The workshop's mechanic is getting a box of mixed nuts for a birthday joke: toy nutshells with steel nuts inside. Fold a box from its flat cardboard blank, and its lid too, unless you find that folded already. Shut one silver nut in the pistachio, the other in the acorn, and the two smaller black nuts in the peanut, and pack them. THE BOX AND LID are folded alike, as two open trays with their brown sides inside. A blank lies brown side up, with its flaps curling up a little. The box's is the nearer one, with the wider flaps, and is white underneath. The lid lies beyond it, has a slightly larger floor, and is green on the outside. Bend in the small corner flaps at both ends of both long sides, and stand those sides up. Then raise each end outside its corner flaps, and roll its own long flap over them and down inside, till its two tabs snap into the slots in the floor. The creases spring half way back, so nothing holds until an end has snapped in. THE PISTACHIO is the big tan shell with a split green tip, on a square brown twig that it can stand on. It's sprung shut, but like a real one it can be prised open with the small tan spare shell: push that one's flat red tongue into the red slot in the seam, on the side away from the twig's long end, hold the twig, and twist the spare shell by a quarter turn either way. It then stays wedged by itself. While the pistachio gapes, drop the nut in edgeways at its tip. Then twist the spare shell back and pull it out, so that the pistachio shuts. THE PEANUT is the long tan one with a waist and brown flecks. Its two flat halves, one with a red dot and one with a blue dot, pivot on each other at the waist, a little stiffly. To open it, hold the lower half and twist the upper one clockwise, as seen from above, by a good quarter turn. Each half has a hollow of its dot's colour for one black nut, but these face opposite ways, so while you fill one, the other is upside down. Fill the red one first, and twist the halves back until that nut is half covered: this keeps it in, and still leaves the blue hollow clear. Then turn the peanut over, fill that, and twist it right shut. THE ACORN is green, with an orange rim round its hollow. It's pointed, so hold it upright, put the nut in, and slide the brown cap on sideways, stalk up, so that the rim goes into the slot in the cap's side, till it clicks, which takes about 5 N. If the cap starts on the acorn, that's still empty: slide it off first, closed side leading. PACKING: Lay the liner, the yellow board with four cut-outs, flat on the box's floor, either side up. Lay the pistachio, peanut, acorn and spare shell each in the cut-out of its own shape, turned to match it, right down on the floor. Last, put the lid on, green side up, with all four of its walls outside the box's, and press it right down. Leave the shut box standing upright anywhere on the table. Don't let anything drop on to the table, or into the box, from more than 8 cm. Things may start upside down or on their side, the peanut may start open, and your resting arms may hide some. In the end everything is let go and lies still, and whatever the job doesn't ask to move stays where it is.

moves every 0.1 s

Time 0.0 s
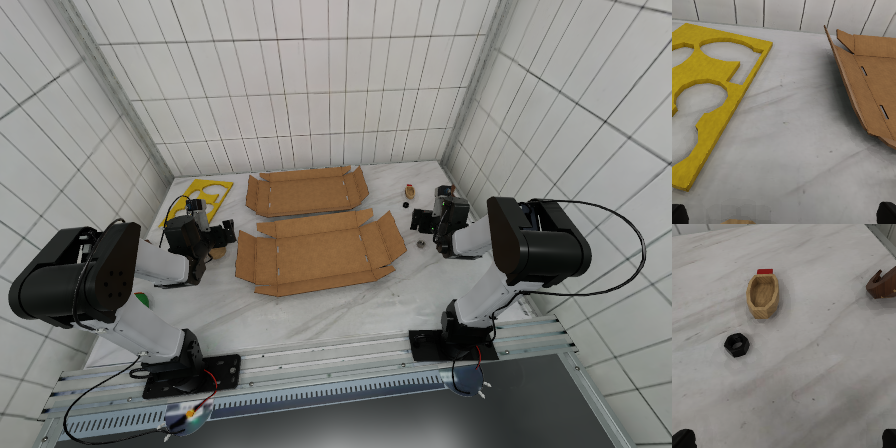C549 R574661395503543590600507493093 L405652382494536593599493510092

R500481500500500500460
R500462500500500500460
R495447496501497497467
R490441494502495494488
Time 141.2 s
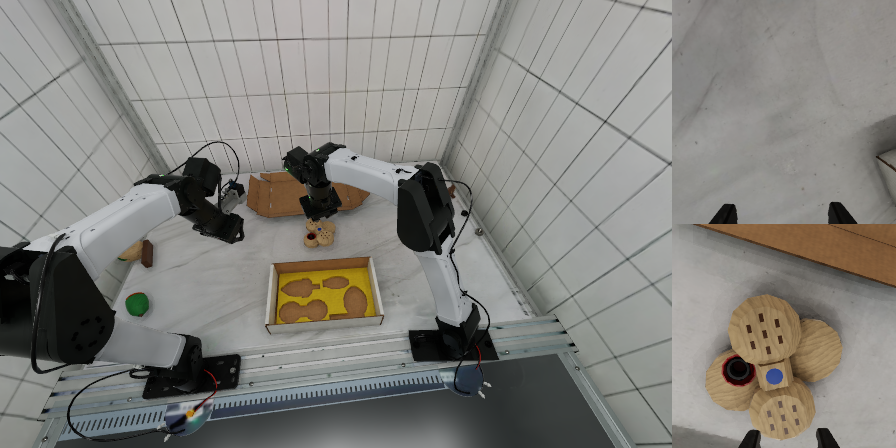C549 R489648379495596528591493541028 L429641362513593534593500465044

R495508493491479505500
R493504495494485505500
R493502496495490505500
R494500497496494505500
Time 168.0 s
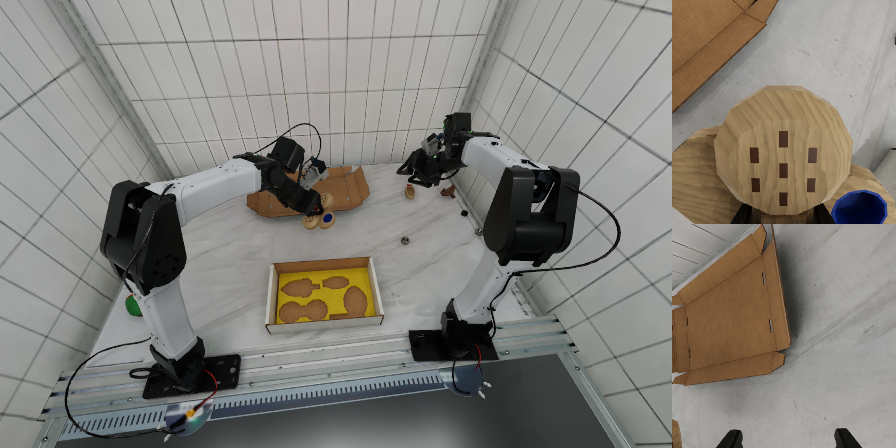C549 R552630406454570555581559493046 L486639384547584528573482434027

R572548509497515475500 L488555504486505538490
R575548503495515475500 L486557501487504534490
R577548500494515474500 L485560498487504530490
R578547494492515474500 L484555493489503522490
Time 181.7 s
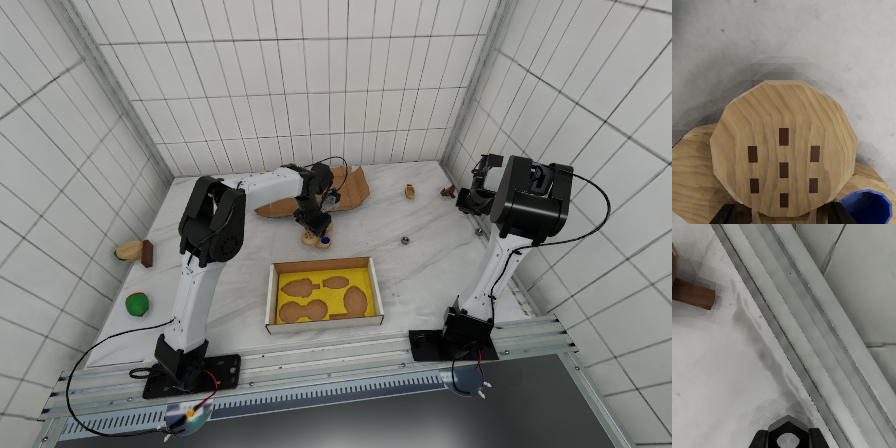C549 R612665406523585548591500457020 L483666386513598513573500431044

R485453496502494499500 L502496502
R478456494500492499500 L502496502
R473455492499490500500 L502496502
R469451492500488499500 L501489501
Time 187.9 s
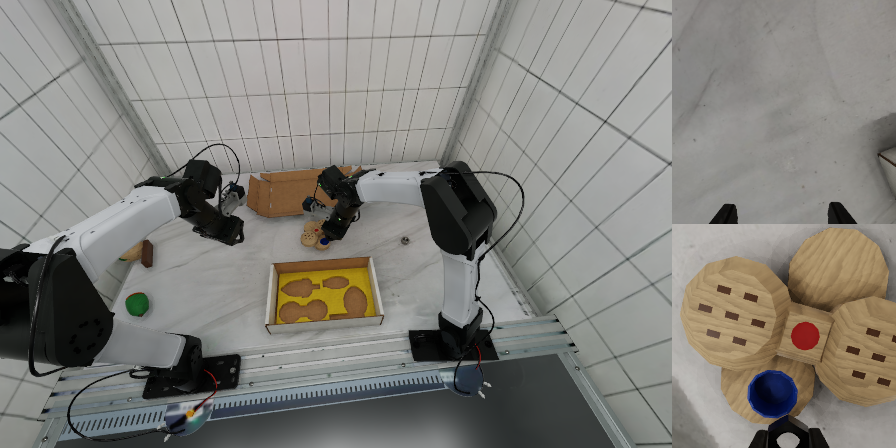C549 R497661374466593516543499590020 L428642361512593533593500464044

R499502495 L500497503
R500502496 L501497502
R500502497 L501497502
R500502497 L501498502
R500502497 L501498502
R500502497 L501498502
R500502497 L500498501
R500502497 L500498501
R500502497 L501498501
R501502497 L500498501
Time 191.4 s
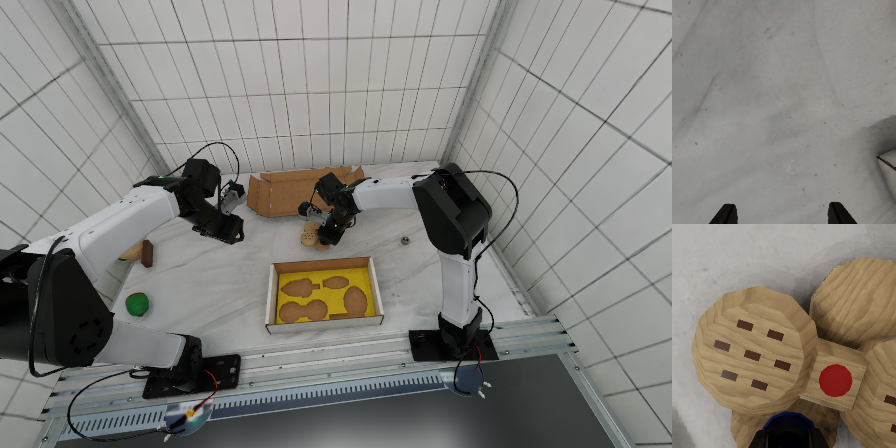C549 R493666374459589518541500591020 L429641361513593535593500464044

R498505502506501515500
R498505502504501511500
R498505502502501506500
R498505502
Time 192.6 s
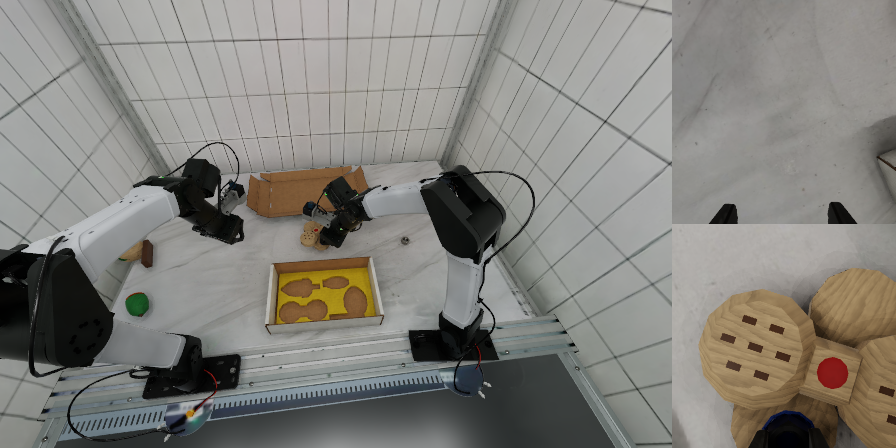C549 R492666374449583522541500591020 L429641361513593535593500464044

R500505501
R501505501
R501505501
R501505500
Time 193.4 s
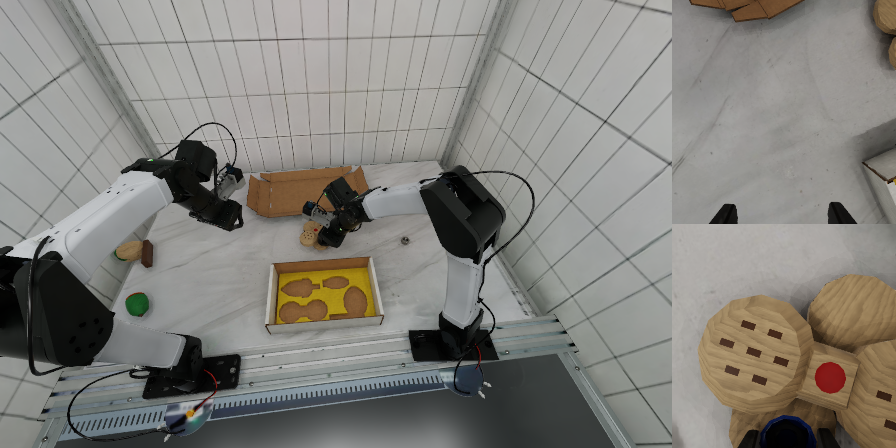C549 R491666374448582523541500591029 L431628365514591540593502462044

R502500498 L516473498492503502500
R502500498 L513485494490502503500
R504495498 L517487497489502504500
R505490497 L521487499489503504500
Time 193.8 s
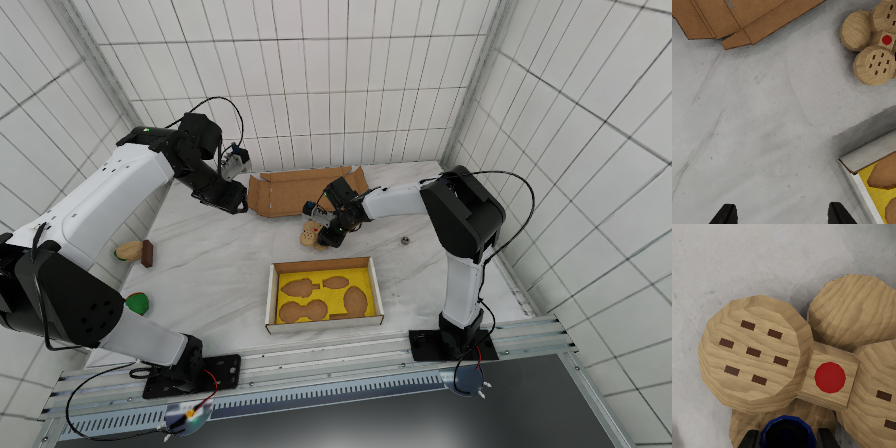C549 R491666374448582523541500591029 L437617367517591537590501457044

R505489497 L519492501490503504500
R509482496 L522497502491504505500
R513475496 L525500503491504505500
R513473496 L525501505492504505500
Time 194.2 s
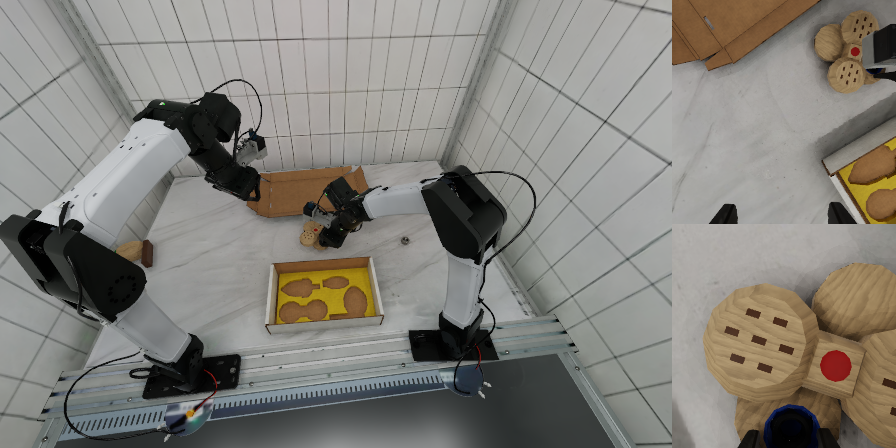C549 R493666372450584521541502591029 L446611371518593533587501450044

R517470498 L529507508492505505500
R521467503503500502500 L530514508492505506500
R524465506504500503500 L534516510493506506500
R530471506504499503500 L535524511493506506500
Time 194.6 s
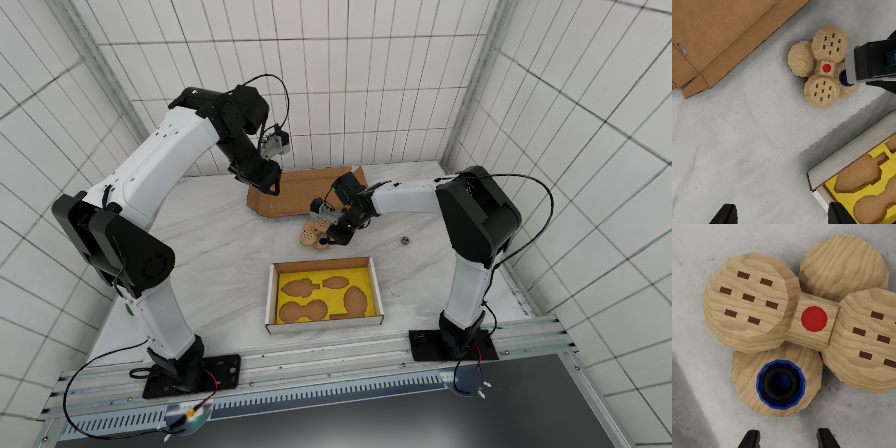C549 R499662373451584521543502590029 L458611375518594529582501443044

R533479504503498502500 L533529512493506506500
R535484503502498502500 L531532512493505506500
R531484503503498502500 L528538512493505506500
R526482502504497503500 L526543510493505507500
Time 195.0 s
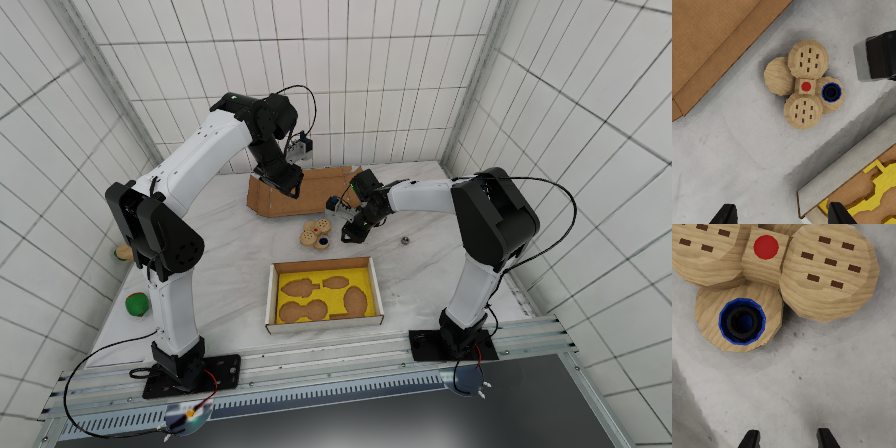C549 R510662374452585521544503590029 L469619379517596522577501437044

R522481502504497503500 L523544509493505507500
R519482502504497503500 L521547511495504505500
R516482502504498502500 L518549511497503504500
R513483501504498502500 L514549508498503504500
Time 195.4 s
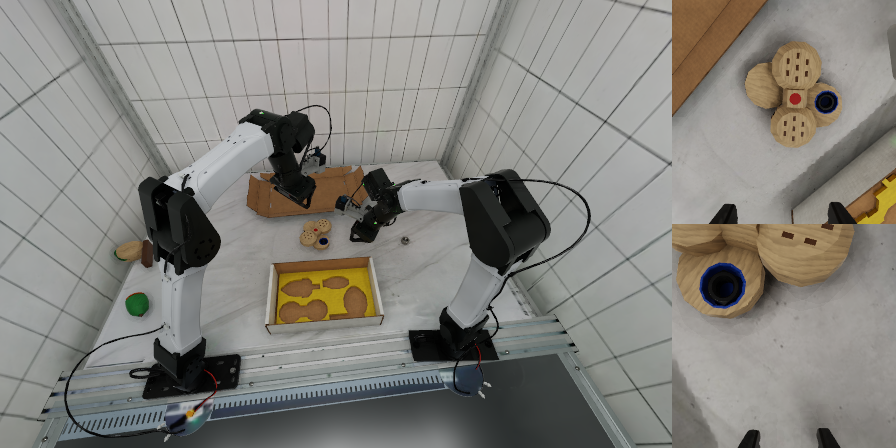C549 R516662374451585521543503590029 L474630381515597517575500434044

R509482501503498502500 L511541506498503503500
R507482501503498503500 L510539506499503503500
R505482501503498503500 L508537506499502503500
R504482502504498503500 L507537504499502503500
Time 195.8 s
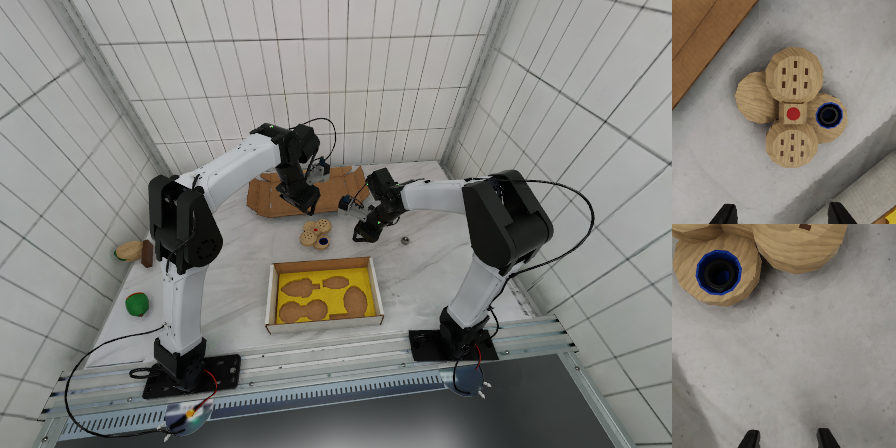C549 R518662374451585520542503591029 L476637383515597517574500433044

R503482501504499503500 L506535503498502503500
R503482501504499502500 L505532502498502504500
R503482502504499502500 L505530501498502504500
R503482503504499503500 L504529499498502504500
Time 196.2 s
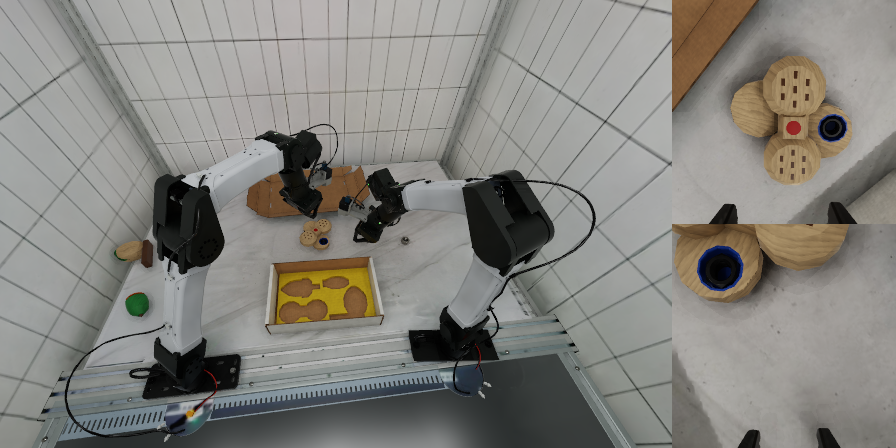C549 R518662374451585520541503591029 L478641384516597517574500432044

R503482503504500503500 L503529498497502504500
R503482502503500503500 L503529499497502504500
R502482502503500502500 L502528499497501504500
R502481502504500502500 L501526498497501504500
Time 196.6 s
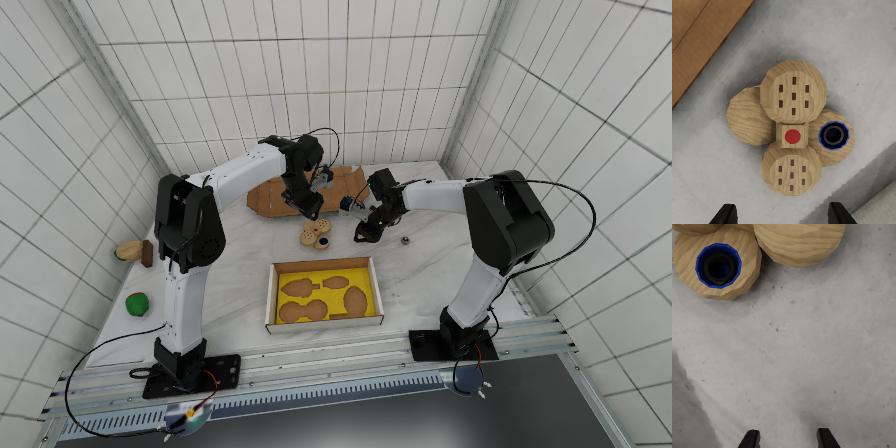C549 R519662374451585519541503591029 L478644384516597517573500432044

R502481502504500502500 L501524497497501504500
R502481503504500503500 L501521497497501504500
R502482503504500502500 L500520496497501504500
R502482503504500502500 L500521495497501504500
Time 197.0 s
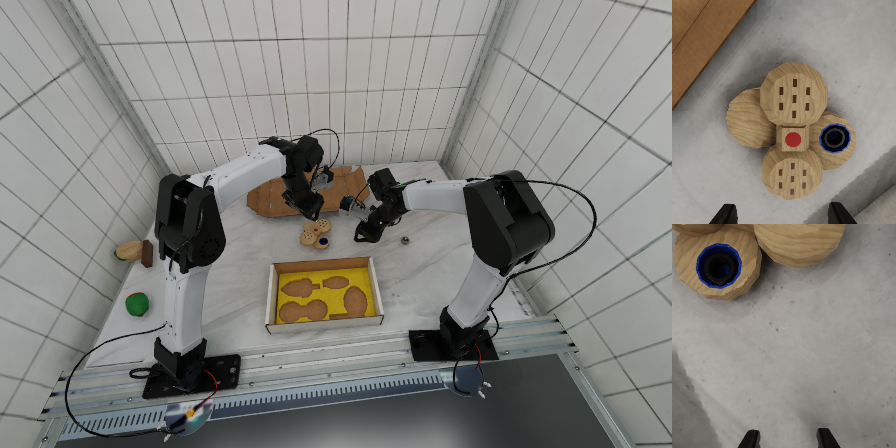C549 R519662374451585520541503591029 L479645385516597518573500432044

R501482502504500502500 L500521495497501504500
R502482502504500502500 L500520495497501504500
R502482502504500502500 L500517496497501504500
R502482502504500502500 L500517496497501504500
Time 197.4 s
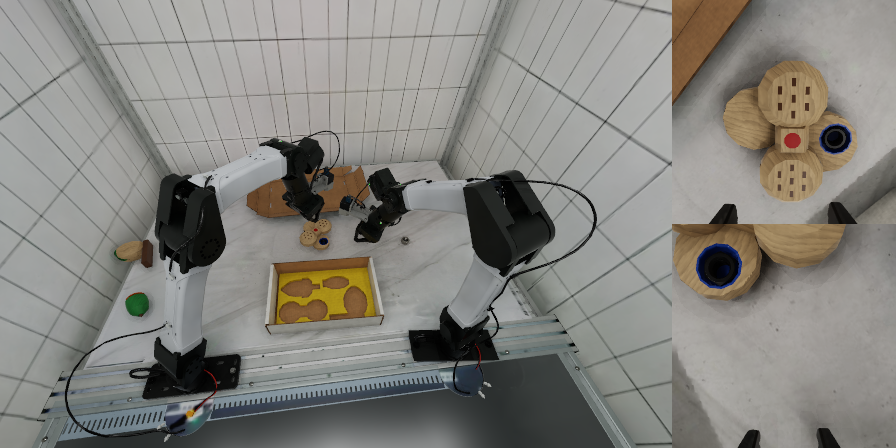C549 R519662374451585520541503591029 L479646384516597517573500432044

R502482502504500502500 L500516496497501504500
R502482502504500502500 L499515497497501504500
R501485502503500502500 L499514497497501504500
R501491502 L499513497498501503500
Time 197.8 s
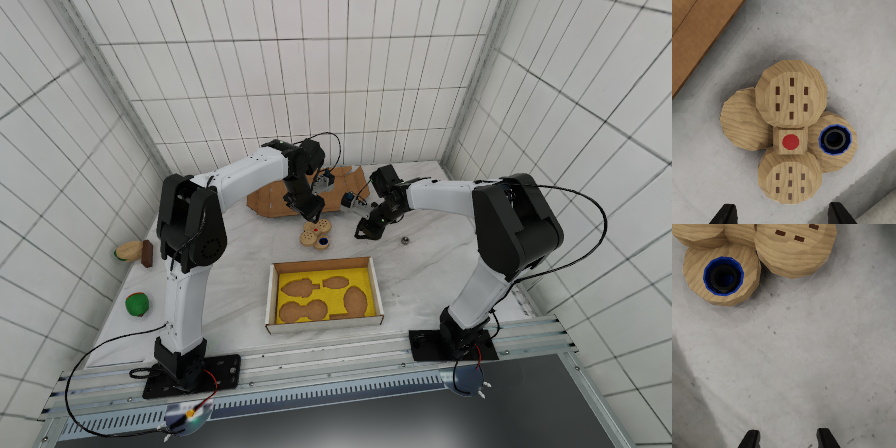C549 R519658375449583522542501591029 L479647384515597516573500432044

R500497501 L499512497498501503500
R499498501 L499511497498501503500
R499498502 L498511497498501503500
R499498502 L499511497498501503500
R499498502 L499511497498500503500
R499498502 L499511497498500503500
R499498502 L499511497498500503500
R499498502 L499511497498500503500
R498498502 L499511497498500503500
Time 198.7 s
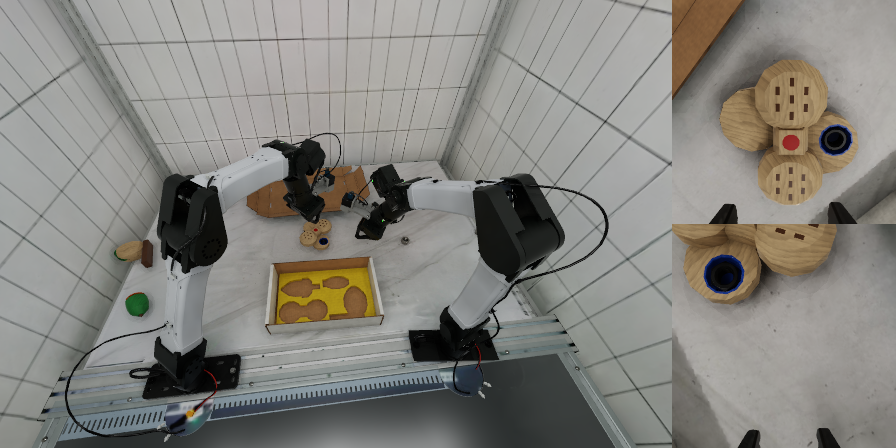C549 R520658374449583522542501591029 L479647384515597516573501431044

R499498502 L499511497498500503500
R498498502 L498509498498500502500
R499498502 L498506499
R499498502 L498502500
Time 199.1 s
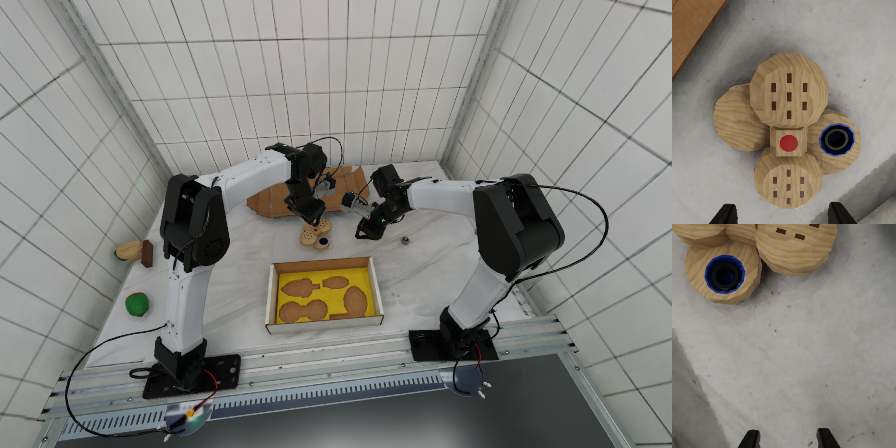C549 R520658374449583522542501591029 L479649383513598515572501431044

R499498502
R498498502
R498498502
R499498502
R499498502
R498498502 L502511502
R498498502 L506521503
R499498502 L505520503
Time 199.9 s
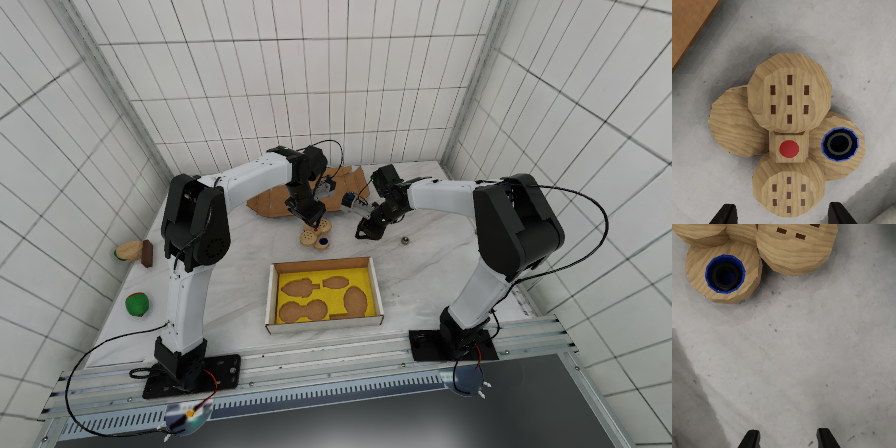C549 R520658374449583522541501591029 L479653383513598514572501431044

R499498502 L506521504
R498498502 L508517505
R498498502 L508513505502500498500
R499498502 L507513504
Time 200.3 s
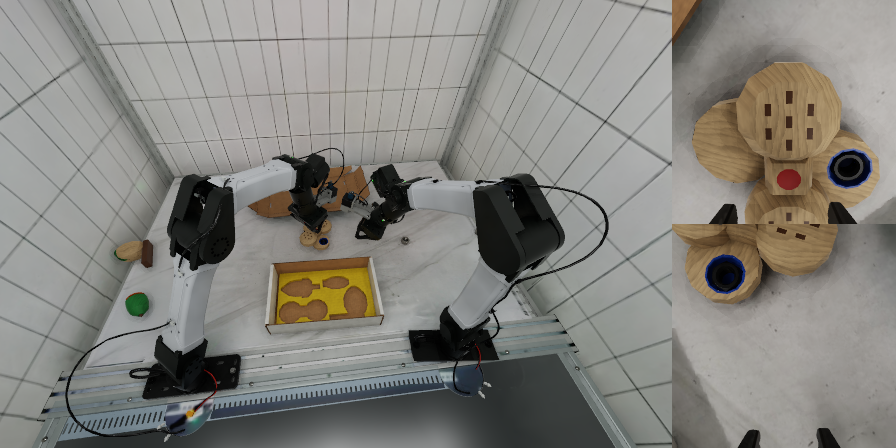C549 R520658374449583522541501591029 L480658384512598514572501431044

R498498502 L506513503
R499498502 L506511504
R499498502 L505508503
R498498502 L505507502
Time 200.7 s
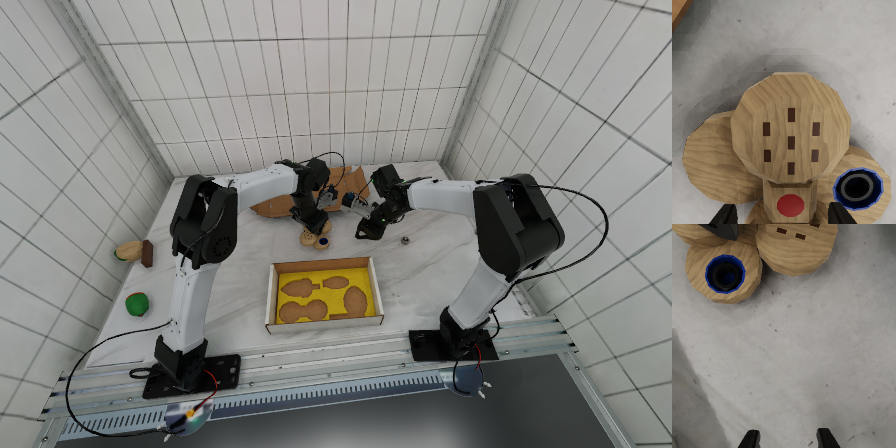C549 R520658374449583522541501591029 L481662385513598515572501431044

R499498502 L505508501
R499498502 L505509501
R499498502 L505511501
R498498502 L504508501
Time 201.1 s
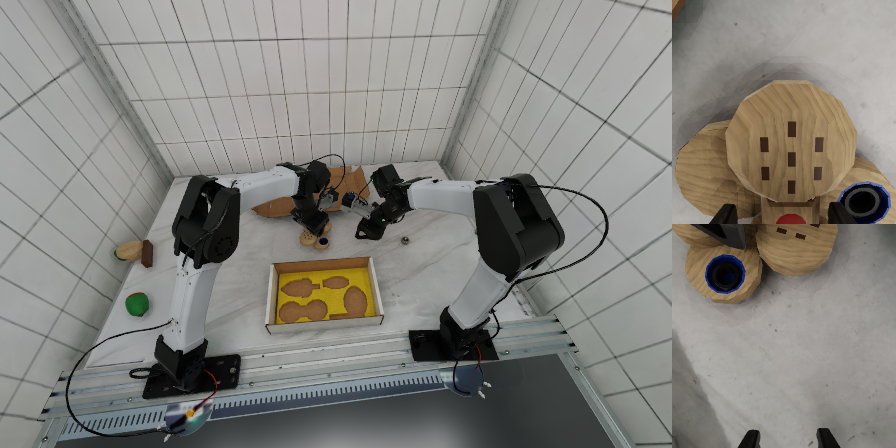C549 R520658374449583522541501591029 L481664386513598515572501431044

R499498502 L503504500
R499498502 L503501500
R499498502 L503500499
R499498502 L503500499
R499498502 L503501499
R499498502 L503500499
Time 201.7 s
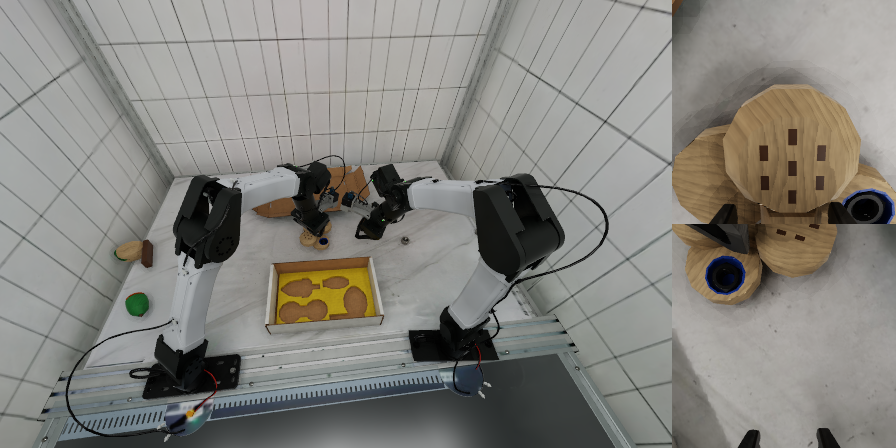C549 R519658374449583522541501591029 L481665386513598515572501431044

R499499502 L503501499
L502501499
L503500499
L503500499
L502500499
L502500499
L503500499
L503500499
L502500499
L502500499
L502500499
L503500499
L503500499
L502500499
L502500499
L502500499
L502501499
L502500499
L502501499
L502500499
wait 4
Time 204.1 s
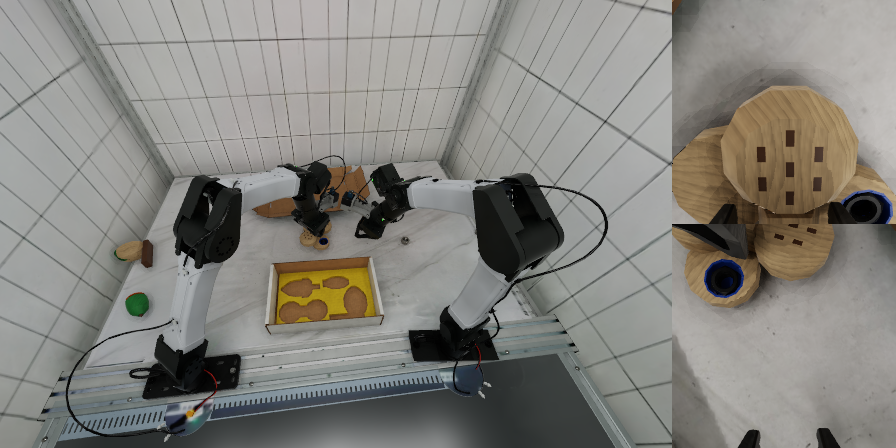C549 R519658375449583522541501591029 L482665386513598515572501431044

L501500499500500500493
L501500500500500500493
L500500500500500500486
L500500500500500500486
